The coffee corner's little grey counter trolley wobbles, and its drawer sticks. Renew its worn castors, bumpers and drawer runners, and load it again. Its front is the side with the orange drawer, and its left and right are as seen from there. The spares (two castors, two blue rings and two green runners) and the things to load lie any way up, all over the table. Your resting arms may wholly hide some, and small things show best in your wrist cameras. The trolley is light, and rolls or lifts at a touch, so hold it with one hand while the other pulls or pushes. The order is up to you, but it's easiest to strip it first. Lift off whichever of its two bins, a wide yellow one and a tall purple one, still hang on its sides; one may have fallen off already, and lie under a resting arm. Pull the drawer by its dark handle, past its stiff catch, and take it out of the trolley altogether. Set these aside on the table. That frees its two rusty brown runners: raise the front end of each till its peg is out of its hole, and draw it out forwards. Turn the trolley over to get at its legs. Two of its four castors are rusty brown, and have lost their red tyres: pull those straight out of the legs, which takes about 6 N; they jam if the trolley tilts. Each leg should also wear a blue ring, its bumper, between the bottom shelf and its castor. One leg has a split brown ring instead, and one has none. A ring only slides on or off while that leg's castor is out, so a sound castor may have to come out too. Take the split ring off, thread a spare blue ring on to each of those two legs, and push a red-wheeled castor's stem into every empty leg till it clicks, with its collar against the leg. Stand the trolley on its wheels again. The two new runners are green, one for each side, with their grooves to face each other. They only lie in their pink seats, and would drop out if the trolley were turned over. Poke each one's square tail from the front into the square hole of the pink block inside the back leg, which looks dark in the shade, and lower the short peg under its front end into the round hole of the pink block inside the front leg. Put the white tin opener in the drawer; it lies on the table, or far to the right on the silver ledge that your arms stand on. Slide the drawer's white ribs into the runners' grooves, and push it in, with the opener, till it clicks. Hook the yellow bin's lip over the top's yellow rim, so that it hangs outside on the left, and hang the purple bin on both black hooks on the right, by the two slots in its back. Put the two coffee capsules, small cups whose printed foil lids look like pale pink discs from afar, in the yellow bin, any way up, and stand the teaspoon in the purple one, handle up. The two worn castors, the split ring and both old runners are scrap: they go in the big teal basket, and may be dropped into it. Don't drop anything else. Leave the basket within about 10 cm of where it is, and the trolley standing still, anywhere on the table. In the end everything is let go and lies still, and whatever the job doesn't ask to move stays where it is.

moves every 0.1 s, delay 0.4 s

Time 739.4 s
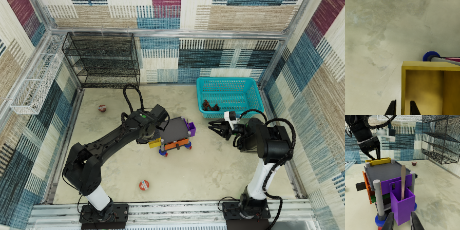C555 R544704381401498517516502599020 L472711367489594532595500532015

L496459499502499499540
L483464511503497499534
L473473520502497500513
L465481526501497501507
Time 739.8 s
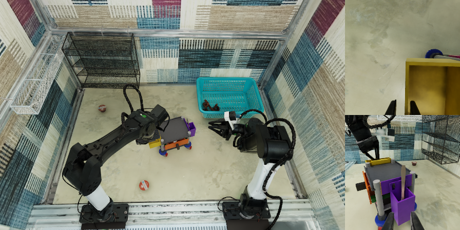C555 R544704381401498517516502599020 L472708365488595530595502532034

L466490528501499501500
L471498530
L474505531501502500500
L477510534502503499500
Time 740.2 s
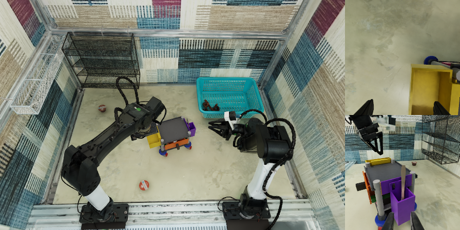C555 R544704381401498517516502599020 L465700370486594532592500539067

L479515536502503499500
L480517537502503498500
L479520537501503498500
L478522536501502498500
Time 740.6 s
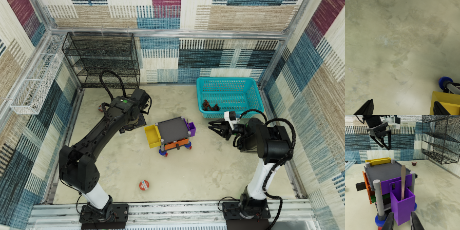C555 R544704381401498517516502599020 L452700378483593532590502543067

L478522536502502498500
L479521537502503498500
L478521538503503498500
L478521539503503498500
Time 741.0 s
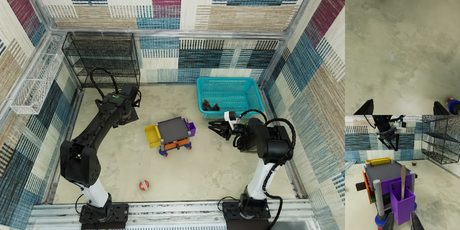C555 R544704381401498517516502599020 L442705387481593532589503545067

L478519541504502498500
L478516542505502498500
L477513544507502498500
L476512545507502498500
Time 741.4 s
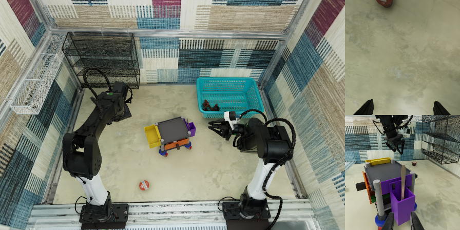C555 R544704381401498517516502599020 L432712394479593530588504547067

L475513545507502498500
L476514545507502498500
L475515544506502498500
L475515543506502498500
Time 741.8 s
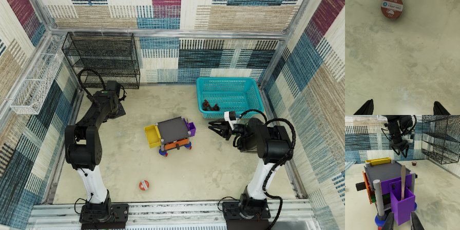C555 R544704381401498517516501599020 L423719402478593530587505550067

L476514542506501499500
L484509534506502499500
L488507530506502498500
L490505528506503498500
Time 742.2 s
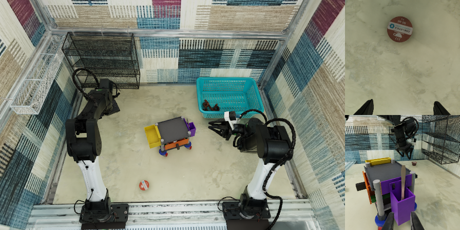C555 R544704381401498517516501599020 L413725412477592530585504552067

L489505529506502498500
L489506527505502499500
L491506524505502499500
L493505521504503499500
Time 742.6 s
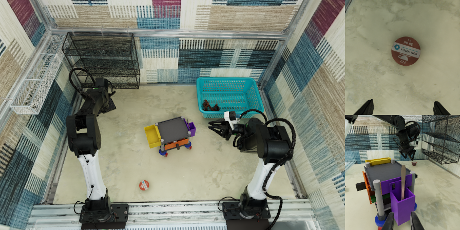C555 R544704381401498517516501599020 L408729417476592531585504553067

L494504520505503498500
L494503521505502498500
L494503520505502498500
L494503520505502499500
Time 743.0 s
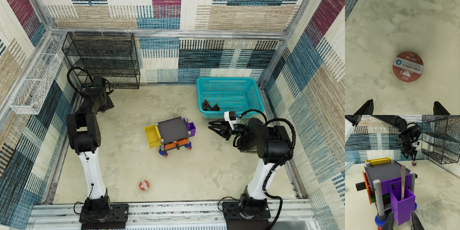C555 R544704381401498517516501599020 L405731421476592531584504554067

L497503517504503498500
L498501516504503498500
L499500516504503498500
L500500514504503498500
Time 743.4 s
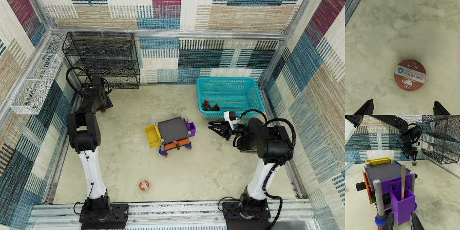C555 R544704381401498517516501599020 L402732423475591532584504554067

L501501513504502498500
L501502512503502498500
L500501511503502499500
L500500509503502499500
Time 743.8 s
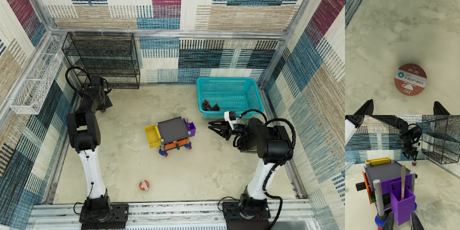C555 R544704381401498517516501599020 L402732424475591533584503554067

L499499505
L500498503
hold
hold
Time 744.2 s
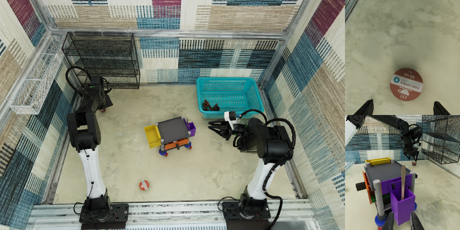C555 R544704381401498517516501599020 L402733426477591535585501553067

hold
hold
L499506502
L498511504
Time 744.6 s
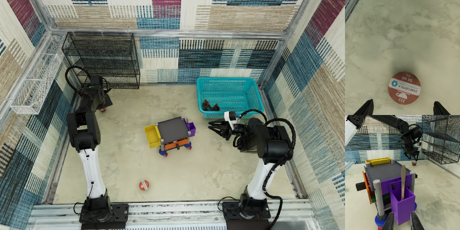C555 R544704381401498517516501599020 L402733427478591536585500552067

L498514505
L497515505
L497511505
L497508505
L497506505
L496507505
L496508505
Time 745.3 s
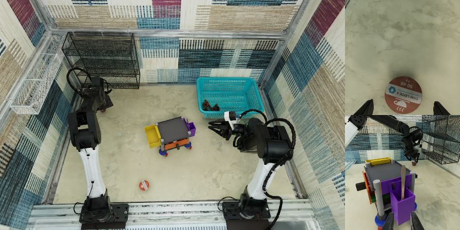C555 R544704381401498517516501599020 L402737428478591535585500552067

L497507503
L498504502
L499502501
hold
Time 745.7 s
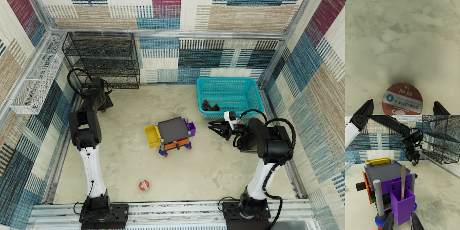C555 R544704381401498517516501599020 L401739429478591536585500552067

hold
hold
hold
hold
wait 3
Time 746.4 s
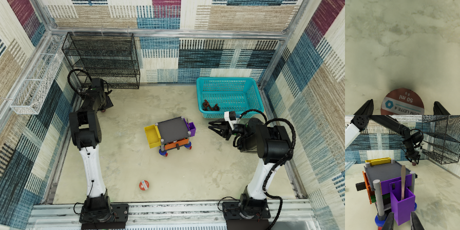C555 R544704381401498517516501599020 L401740430478591536585500552067

hold
L500500500500500501495
L500500500500500501495
L500500500500500501494
L500500499500500500494
L500500499500500500494
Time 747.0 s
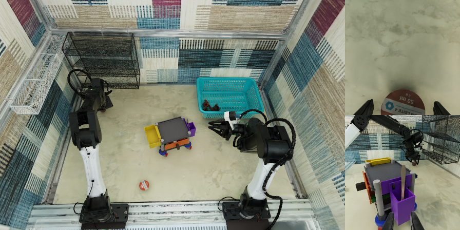C555 R544704381401498517516501599020 L400740430478591536585500552066

L500500499500500500494
L500500499499500500494
L500500498499500500494
L500500499499500500494
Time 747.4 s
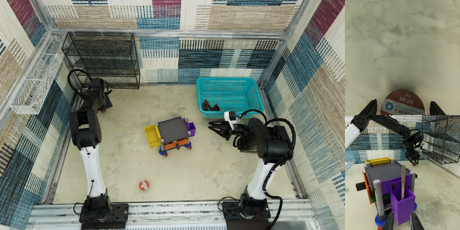C555 R544704381401498517516501599020 L400740430478590536585500552057

L500500499499500500494
L500500498499500500494
L500500499499500500494
L500500499499500500494
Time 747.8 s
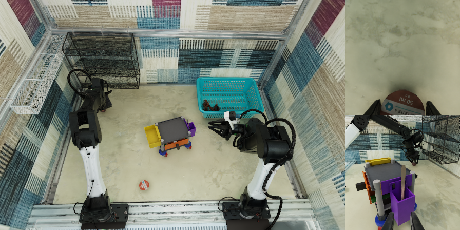C555 R544704381401498517516501599020 L400740430478590536585500552048

L500500499500500500494
L500501499500500500495
L500502499500500500495
L500502499500500500507
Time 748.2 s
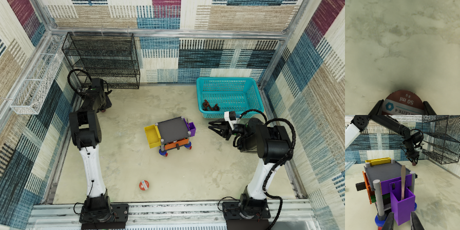C555 R544704381401498517516501599020 L400740430478591536585500552043

L500501499
L500502499
L500502499
L500502499
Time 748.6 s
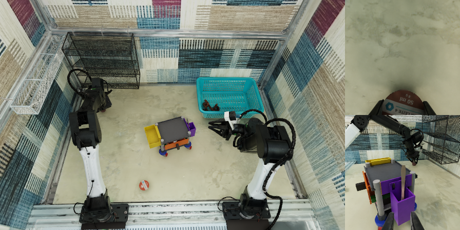C555 R544704381401498517516501599020 L400740430478591536585500552042

hold
hold
hold
hold
L500500498
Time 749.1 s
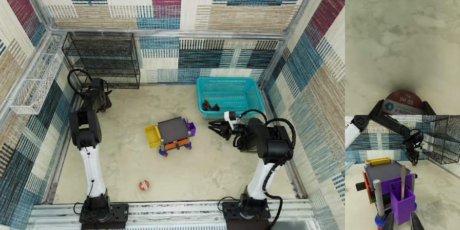C555 R544704381401498517516501599020 L400740430478590536585500552042

L500501498
L501488497
L502476497
L514462489499506500500
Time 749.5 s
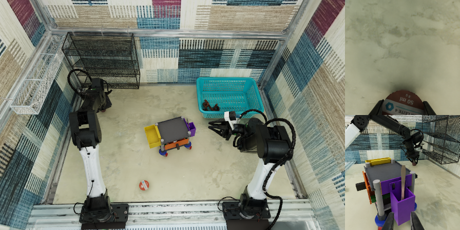C555 R544704381401498517516501599020 L400740431478590537585500552042

L525448482500511500500
L537434476502517500500
L546425474505521499500
L537440485506517499500
L539448482505518499500
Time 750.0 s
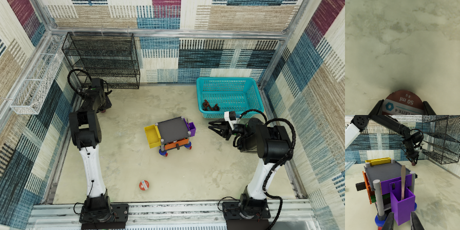C555 R544704381401498517516501599020 L401738427479592533587502550042

L541455477503520499500
L542460470501521498500
L543455473503521498500
L542454477505520498500
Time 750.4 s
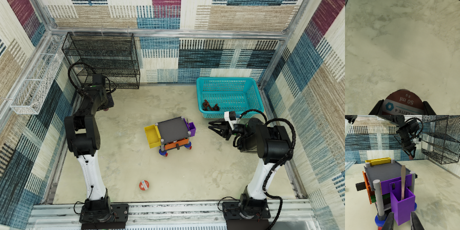C555 R544704381401498517516501599020 L413721421485590540594500534042

L530466484504514498500
L530471482503514498500
L532474479502515498500
L537471473502518498500
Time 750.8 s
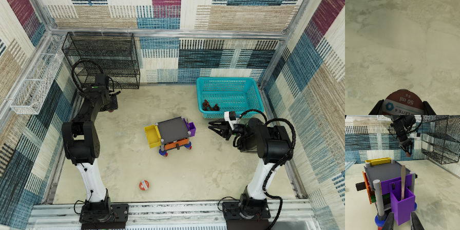C555 R544704381401498517516501599020 L423712412494591542599500516042

L530471480503514498500
L531470481504515498500
L532473478504516498500
L536475473503518498500
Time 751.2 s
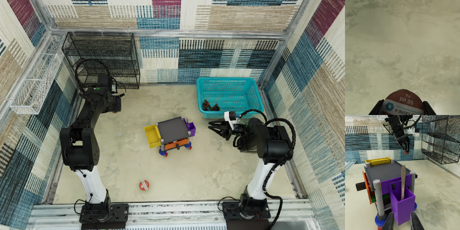C555 R544704381401498517516501599020 L431709405499591541600500503042

L542474470503519498500
L543473471504520498500
L540476472503519497500
L539481471503519497500
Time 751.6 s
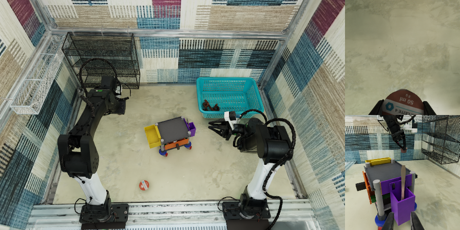C555 R544704381401498517516501599020 L439704399506591542599499489042

L540484470502520497500
L539486470502519497500
L540487470503519497500
L537489472503518497500
